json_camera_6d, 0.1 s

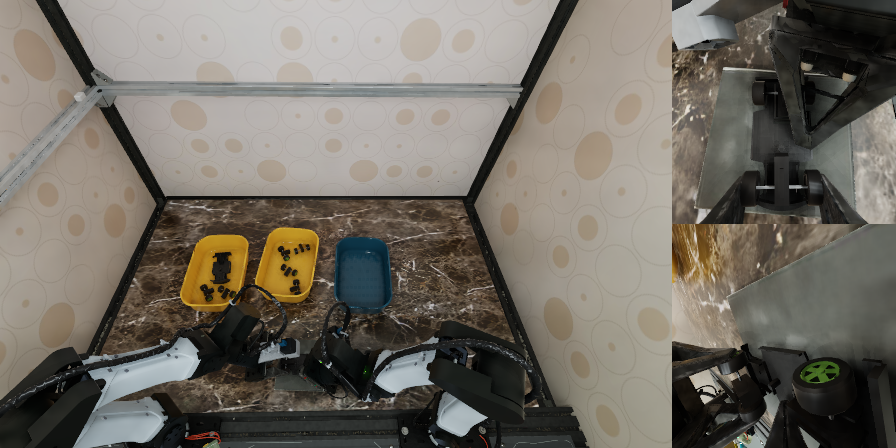R -89 365 802, -73 29 62, 62 67 40, 0. L -130 344 805, 66 44 61, 6 77 -63, 50. Camera 866, 2 -65 -76
{"right": {"position": [-0.089, 0.365, 0.802], "rotation": [0.299, -0.677, 0.672, 0.617, 0.675, 0.405], "gripper": 0.000}, "left": {"position": [-0.130, 0.344, 0.805], "rotation": [0.751, -0.453, -0.481, 0.062, 0.774, -0.631], "gripper": 0.050}}

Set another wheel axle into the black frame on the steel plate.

{"right": {"position": [-0.078, 0.379, 0.811], "rotation": [0.305, -0.671, 0.675, 0.661, 0.660, 0.357], "gripper": 0.000}, "left": {"position": [-0.128, 0.342, 0.805], "rotation": [0.744, -0.459, -0.486, 0.065, 0.773, -0.631], "gripper": 0.046}}
